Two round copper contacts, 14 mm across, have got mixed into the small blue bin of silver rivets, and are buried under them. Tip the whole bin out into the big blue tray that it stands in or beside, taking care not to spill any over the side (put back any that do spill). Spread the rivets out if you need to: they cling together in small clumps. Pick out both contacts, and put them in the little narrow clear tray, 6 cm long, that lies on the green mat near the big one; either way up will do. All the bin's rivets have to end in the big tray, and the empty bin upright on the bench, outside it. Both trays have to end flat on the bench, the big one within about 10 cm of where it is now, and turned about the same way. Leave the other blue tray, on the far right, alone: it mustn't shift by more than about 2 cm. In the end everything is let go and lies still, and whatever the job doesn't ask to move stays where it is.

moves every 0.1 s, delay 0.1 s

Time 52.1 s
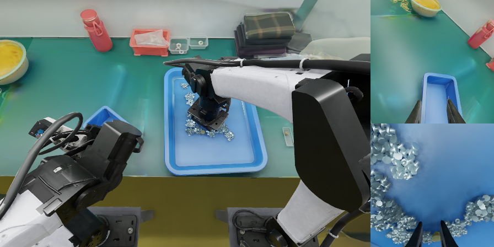C566 R515639307501600498581498441021 L435609293441546566558468575031

R503499497
R502499496
R501499496
R501499497
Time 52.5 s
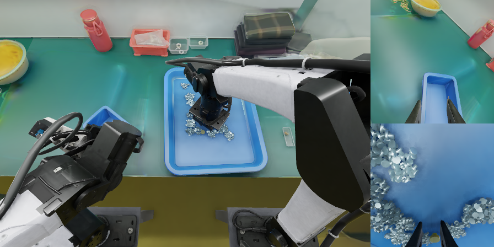C566 R516639307501600498581498442021 L435609293441546566558468575031

hold
hold
hold
hold
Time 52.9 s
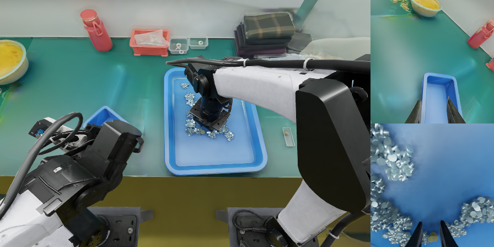C566 R517639306501600497581498442021 L435609293441546566558468575031

hold
R497499498
R495499495
R494499493
R495500495
R493500493
R492500492
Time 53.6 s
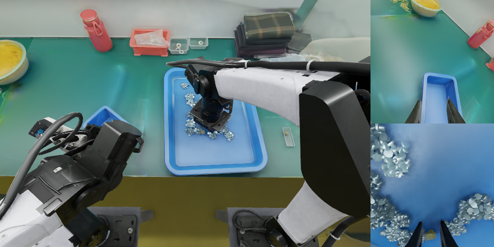C566 R517639305501600497581498442021 L435609293441546566558468575031

R490499491
R491499494
R493500496
R495501497
